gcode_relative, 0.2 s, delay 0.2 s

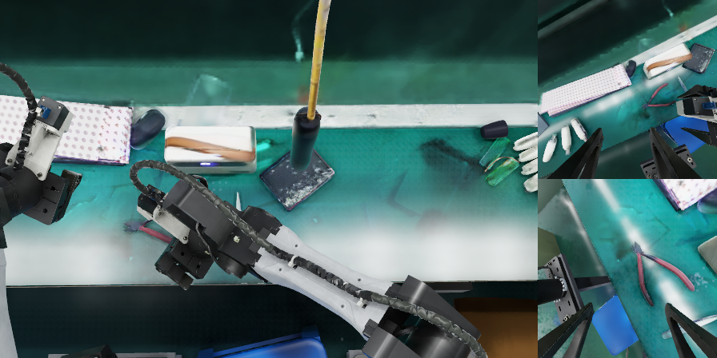R 209 130 94, 4 55 -83, 83 -48 -27, 92. L 286 275 265, 47 -14 -87, -42 -90 -9, 59. Camera 60 -12 1054, 26 0 -97, -1 -100 0

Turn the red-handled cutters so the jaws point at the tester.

T1 G91 G1 X10.5 Y18.2 Z-3.2 A0.8 B-2.9 C4.2 S93.2
T2 G91 G1 X1.2 Y2.5 Z9.0 A-0.7 B-0.9 C3.2 S59.8
